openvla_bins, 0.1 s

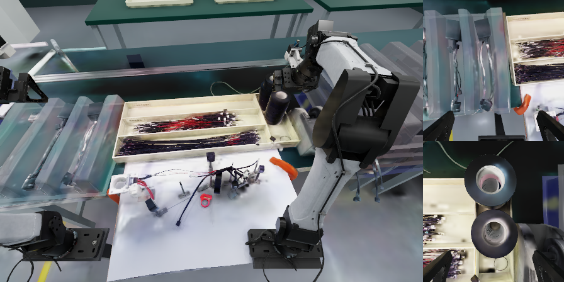R 277 -196 670, -5 11 99, 100 -7 6, 95. L -460 -103 446, 2 16 99, 100 -2 -2, 95. Camera 626, 0 -59 -81

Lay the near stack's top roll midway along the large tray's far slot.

128 128 128 128 128 128 255 128 128 128 128 128 128 255
